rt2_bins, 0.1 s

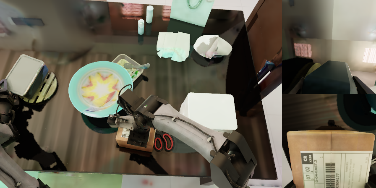R 246 20 89, 0 16 -99, 99 -15 -2, 80. L 430 567 55, 98 16 -15, 15 3 99, 81. Camera 7 13 903, 44 0 -90, 3 -100 2

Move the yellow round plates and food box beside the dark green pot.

0 128 128 127 127 129 128 67 127 126 129 128 129 129 142
